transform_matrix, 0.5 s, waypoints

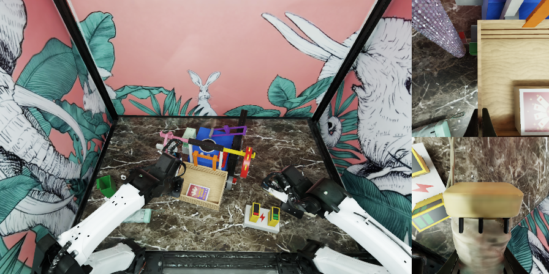R 182 -245 180, 42 -16 -89, 77 -46 45, 41. L 244 171 153, 45 -16 -88, -28 -96 3, 3. Camera -122 55 888, 63 0 -77, 0 -100 1
right matrix: 0.479 0.768 0.425 0.182 0.875 -0.455 -0.164 -0.245 0.068 0.450 -0.890 0.180; gripper: 0.041
left matrix: 0.846 -0.277 0.455 0.244 -0.230 -0.960 -0.158 0.171 0.481 0.029 -0.876 0.153; gripper: 0.003

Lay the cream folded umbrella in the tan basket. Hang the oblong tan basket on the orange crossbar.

right matrix: 0.479 0.768 0.426 0.182 0.875 -0.455 -0.165 -0.245 0.067 0.452 -0.890 0.180; gripper: 0.000
left matrix: 0.846 -0.267 0.461 0.247 -0.226 -0.964 -0.142 0.172 0.482 0.015 -0.876 0.149; gripper: 0.000
